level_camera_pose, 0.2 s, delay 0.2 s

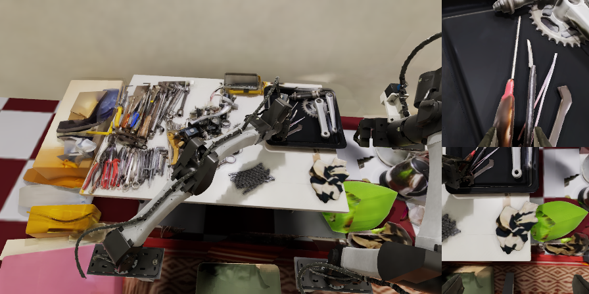R 391 537 373, 2 89 45, 100 1 -7, 93. L 238 802 626, 46 65 61, 86 -17 -48, 32. Camera 842, 1 84 54, 100 -1 0
R598634343502589545600501493093 L559701406546565561586483452032

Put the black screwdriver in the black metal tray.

L555687401547563562586483452033
